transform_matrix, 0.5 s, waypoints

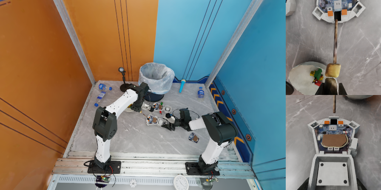R 303 -89 19, 22 85 -48, 97 -24 1, 54. L 353 104 132, 15 -2 -99, -93 33 -15, 19. Camera -119 75 865, 64 0 -77, 1 -100 1
right matrix: 0.105 0.970 0.220 0.303 0.466 -0.244 0.851 -0.089 0.879 0.013 -0.477 0.019; gripper: 0.054
left matrix: -0.330 -0.932 0.150 0.353 -0.943 0.331 -0.019 0.104 -0.032 -0.147 -0.989 0.132; gripper: 0.019

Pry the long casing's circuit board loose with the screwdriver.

right matrix: 0.161 0.970 0.181 0.291 0.477 -0.237 0.847 -0.090 0.864 -0.050 -0.501 0.009; gripper: 0.013
left matrix: -0.344 -0.932 0.116 0.356 -0.938 0.346 0.000 0.099 -0.040 -0.109 -0.993 0.115; gripper: 0.000
